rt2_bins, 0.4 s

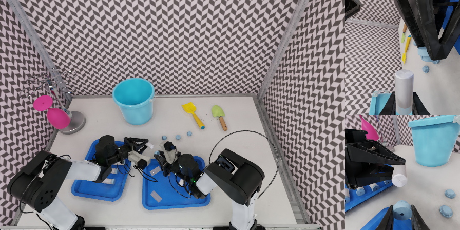R 299 10 96, 63 75 -20, 74 -66 -14, 24. L 344 66 121, 56 -79 -24, -27 10 -96, 22. Camera -124 -63 881, 64 1 -77, 0 -100 -1

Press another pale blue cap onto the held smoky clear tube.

0 129 128 129 128 127 128 203 128 128 128 128 128 128 207
